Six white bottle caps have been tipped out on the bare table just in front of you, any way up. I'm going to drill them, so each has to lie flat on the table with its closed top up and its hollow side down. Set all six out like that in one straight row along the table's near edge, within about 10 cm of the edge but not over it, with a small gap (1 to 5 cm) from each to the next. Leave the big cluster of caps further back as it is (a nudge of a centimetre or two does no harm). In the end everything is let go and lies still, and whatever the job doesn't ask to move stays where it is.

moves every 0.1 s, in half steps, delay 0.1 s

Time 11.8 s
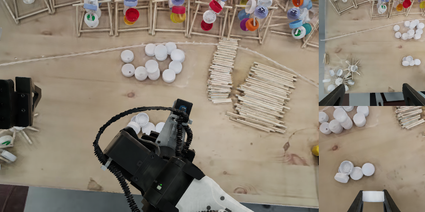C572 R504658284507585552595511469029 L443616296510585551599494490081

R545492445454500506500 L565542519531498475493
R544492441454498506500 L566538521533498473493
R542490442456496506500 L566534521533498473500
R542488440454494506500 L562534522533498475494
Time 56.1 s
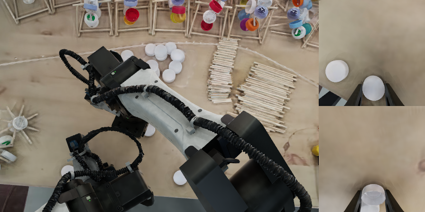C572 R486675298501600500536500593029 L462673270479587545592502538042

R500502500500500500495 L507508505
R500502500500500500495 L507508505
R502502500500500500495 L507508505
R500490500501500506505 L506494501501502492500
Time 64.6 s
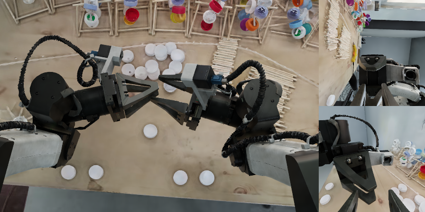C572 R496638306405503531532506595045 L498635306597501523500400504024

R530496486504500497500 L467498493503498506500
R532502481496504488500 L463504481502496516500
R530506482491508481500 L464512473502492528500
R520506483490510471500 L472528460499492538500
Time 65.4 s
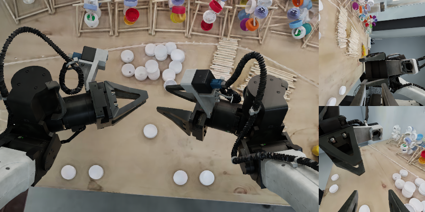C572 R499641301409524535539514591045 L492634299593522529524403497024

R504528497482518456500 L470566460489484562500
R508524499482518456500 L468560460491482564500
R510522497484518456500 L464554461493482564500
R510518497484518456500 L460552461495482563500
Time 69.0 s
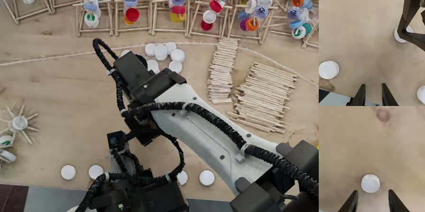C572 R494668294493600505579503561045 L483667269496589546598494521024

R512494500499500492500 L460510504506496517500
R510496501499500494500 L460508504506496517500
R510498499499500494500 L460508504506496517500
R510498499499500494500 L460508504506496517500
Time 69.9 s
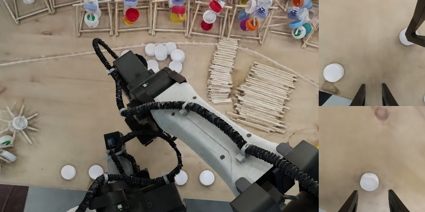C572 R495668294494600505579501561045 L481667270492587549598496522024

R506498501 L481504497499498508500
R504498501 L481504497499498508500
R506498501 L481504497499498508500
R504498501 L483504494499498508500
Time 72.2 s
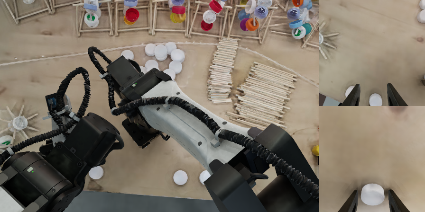C572 R494674293499600500578501562045 L453654286483586549595501531039

R498502500500500500478 L466472531495518497500
R498502502500500500489 L468470533499516494506
L483464537503516493506
R498482500500508502500 L506462531509518491500
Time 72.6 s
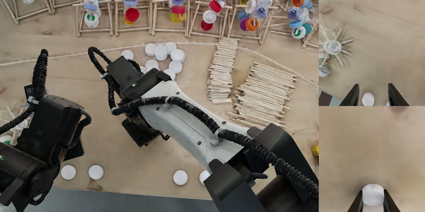C572 R494675293499600500578501562028 L445654288482588543596505529045

R500464500500514502500 L516464528511516490500
R501438490503526504506 L519468524511514490500
R503414477503536506500 L519468524511510490500
R505416475503532508500 L517468524512508488500
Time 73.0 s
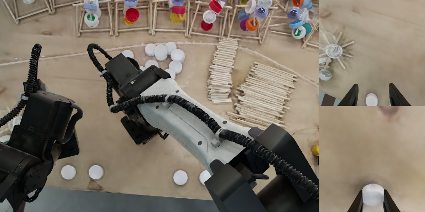C572 R494671292500600499584501555028 L445654288484589543597506525045

R502414457505534509500 L517468524512506488500
R503424439505534509500 L517468524512506488500
R507434422503534508500 L517468524513506490500
R515444409501536506500 L516468524513506490500
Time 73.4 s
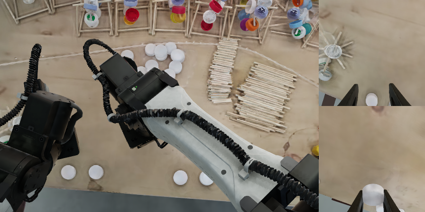C572 R492660286495600504591503542028 L445654288484589543597506524045

R519450408499540504500 L516468524513506490500
R520454412499542504500 L516468524513504490500
R519486421498538500500 L516468524513504490500
R520518430495536497500 L516468524513504490500
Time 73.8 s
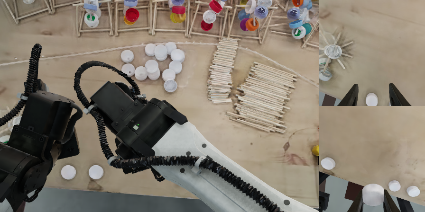C572 R492653273493600505596505527028 L445654288484589543597506524045

R522528453495528495500 L516468524513504490500
R517536477497520496500 L516468524513504490500
R506534499502512500500 L516468524513504490500
R504540501502506500500 L515472522511504490500
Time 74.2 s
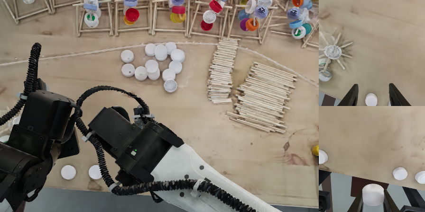C572 R494658267497600501599502516028 L446652289485588545597504524045

R505542503 L510480515509504493500
R504534501 L507492509503502495500
R504530501502502498500 L505496503
R505526503 L503498504
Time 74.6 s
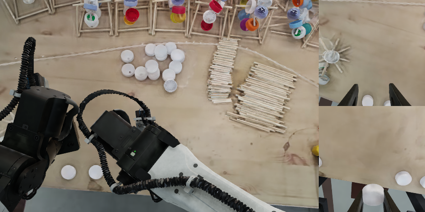C572 R494662267498600501599502515028 L447650291488587548597501523045

R506530501499502496500 L503498504
R508530499 L503498504
R508530499 L503498504
R508530499 L503498504
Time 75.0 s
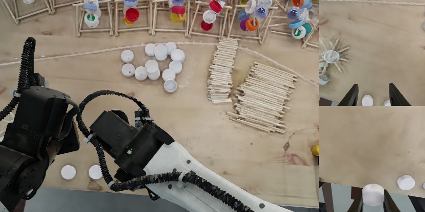C572 R493665267499600500599501515028 L447650291488587547597501523045

R508524499 L503498504
R510520497 L503498504
R510514497 L501498504
R510512497
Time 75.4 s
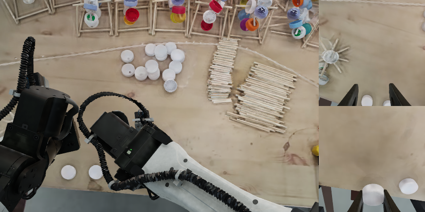C572 R493667268499600500599501515028 L447650291489587548597500523045

R510510497
R510510497
R510510497
R510510497
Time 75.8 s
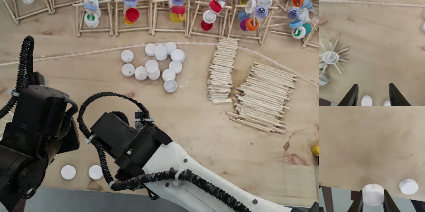C572 R493667267499600500599501515028 L447650291489587548597500523045

R508508499
R504504499
hold
hold
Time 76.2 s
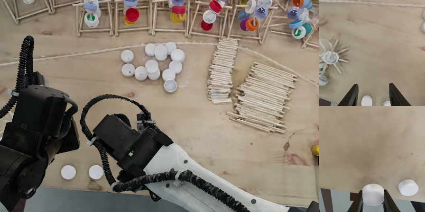C572 R494668267500600500599500515028 L447650291489587548597500523045

hold
R502508500
R502518502500500498500
R500524502
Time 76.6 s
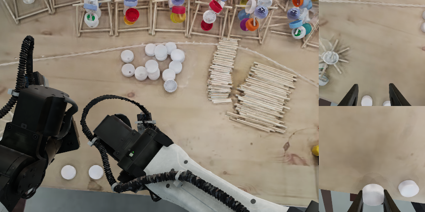C572 R495669267500600500599500515028 L447650291489587548597500523045

R498530502
R500528500
R500524500
R498516502
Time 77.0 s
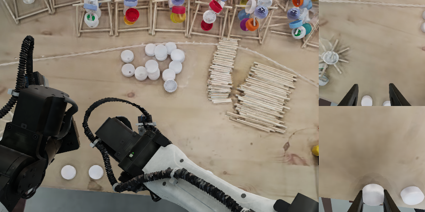C572 R495673267501600500599499515028 L447650291489587548597500523045

R498512502
R498508500
R500506500
R502506500498500498515
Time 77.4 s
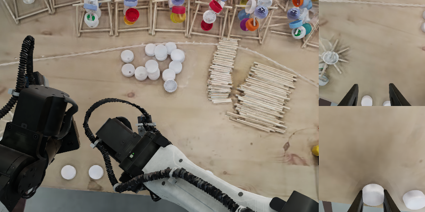C572 R494674267500600501599500514028 L447650291489587548597500523045

R502506498498500498515
R502506498498500498509
R502506498
R502504500
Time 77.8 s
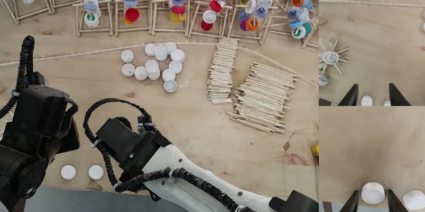C572 R494674267500600501599500514043 L447650291489587548597500523045

R502506498
R502506498
R502506498
R502492500502494502500
R502478500509490505500
R503456506518478510500
R498432512526468514500
R495426533533460522500
R497438549535456521500
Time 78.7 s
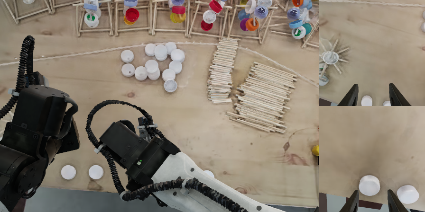C572 R495668268495599509597503524043 L447650291489587548597500523045

R505460562535454519500
R507472576537454517500
R504472588539454521500
R497466591542450522500
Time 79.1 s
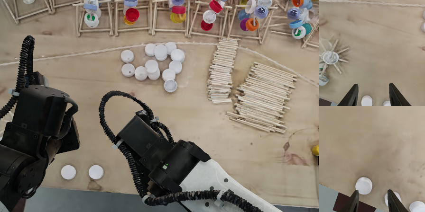C572 R499666275486597519591504542043 L447650291489587548597500523045

R491462592542448526500
R486458589542446528500
R482458587543446530500
R480454586545444530500
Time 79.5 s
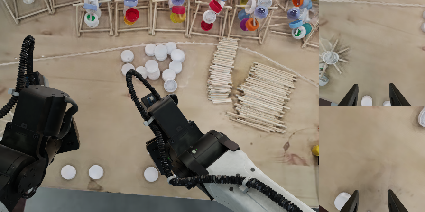C572 R503666287475592530582503558043 L447650291489587548597500523045

R478450588547444532505
R478450586547444532505
R478454586547444530500
R480460584547442530500
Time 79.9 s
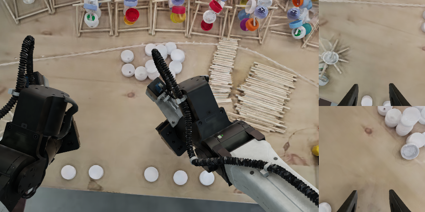C572 R504663299459583538569500572047 L447650291489587548597500523045

R479464582546442528500
R481456583549442529500
R477456582546446528500
R475452580544450528500
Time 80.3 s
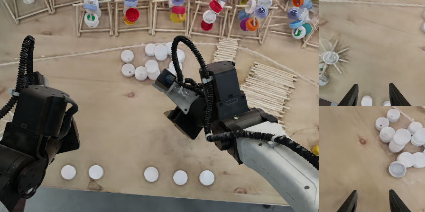C572 R506666308445575537554497584047 L447650291489587548597500523045

R474452576540456525500
R479454564536464523500
R481462549529472518500
R483468539522478515500
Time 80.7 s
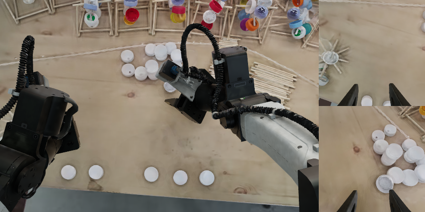C572 R505666315436568536542493590047 L447650291489587548597500523045

R487472534518482514500
R489474534516486512500
R493476533516488512500
R491476534514490512500
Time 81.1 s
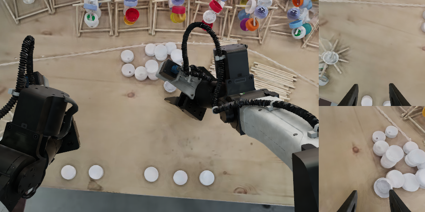C572 R505668316434567533539493592047 L447650291489587548597500523045

R491474534516490512500
R490468532516490512500
R490464532518490512500
R490462530518492512500
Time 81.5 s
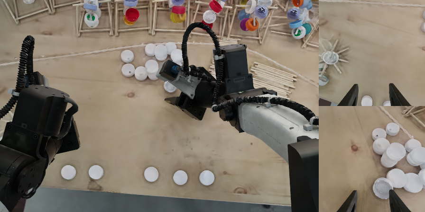C572 R505669317434568532539494592047 L447650291489587548597500523045

R492462529516492512500
R492464527516492512500
R492464527516492510500
R492464527516492510500
R492464527516492510500
R492464527516492510500
R492464527516492510500
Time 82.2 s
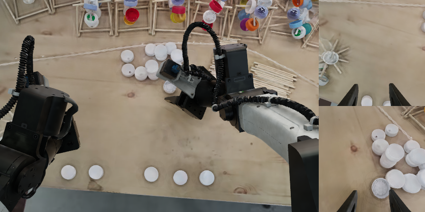C572 R505669318433567533539493592047 L447650291489587548597500523045

R491470523514492510500
R494480513509494507500
R494492503503496504500
R496498501
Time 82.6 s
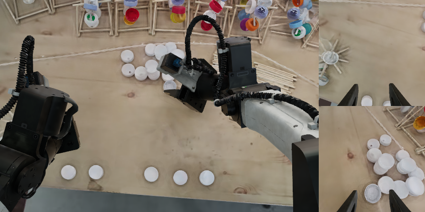C572 R504665321430563535537489592047 L447650291489587548597500523045

hold
hold
hold
hold
R500490498496504499500
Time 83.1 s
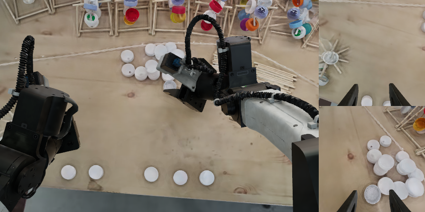C572 R504665321430562535536489593047 L447650291489587548597500523045

R500478498493508495500
R502474498484518488500
R506472497477528481500
R510470497472536476500
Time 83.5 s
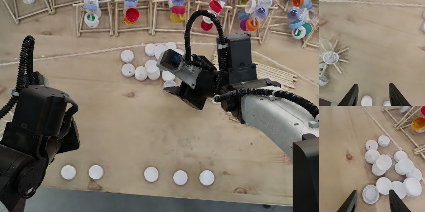C572 R505664322433566535540492591047 L447650291489587548597500523045

R509472491470540472500
R512480488468542470500
R518486485466544471500
R522490485465546469500
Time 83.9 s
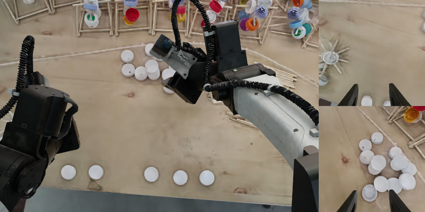C572 R504660323446577535552498585047 L447650291489587548597500523045

R524492484465546469500
R526498482465546467505
R525508478461546467505
R527522474459546465500
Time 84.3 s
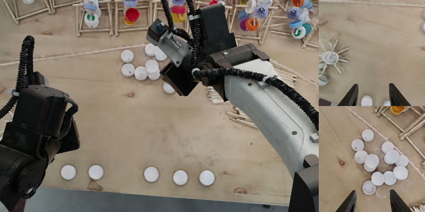C572 R504655325460585534567501575052 L447650291489587548597500523045

R528530470456546464500
R530530468456546462500
R530528469458544461500
R528534468458542461500
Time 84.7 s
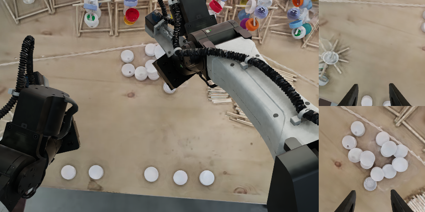C572 R504657326476594524579505561052 L447650291489587548597500523045

R527540464460538461500
R527536462467530466500
R525532460474520471500
R523526464481514476500
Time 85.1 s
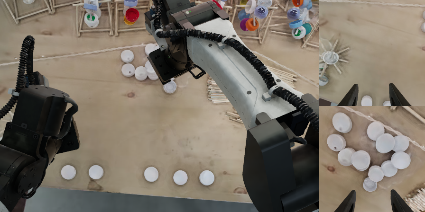C572 R505662325487598513586504550052 L447650291489587548597500523045

R518522471485510480500
R515524476487508482500
R513524476487506482500
R511522478489504481500
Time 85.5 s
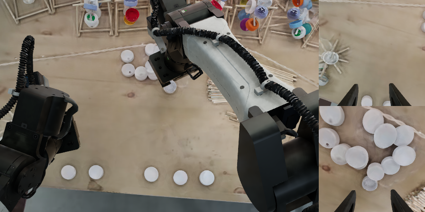C572 R505665325490599510588504548052 L447650291489587548597500523045

R513516478492504483500
R513510478492504483500
R515506478492504483500
R515506478494504485500
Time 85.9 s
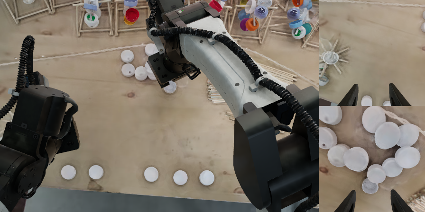C572 R505666325490599509588504548052 L447650291489587548597500523045

R515508476494504485500
R515508476494504485500
R515508476494504485500
R515508476494504485500
R515508476492504485500
R515508476492504485500
R515508476494504487500
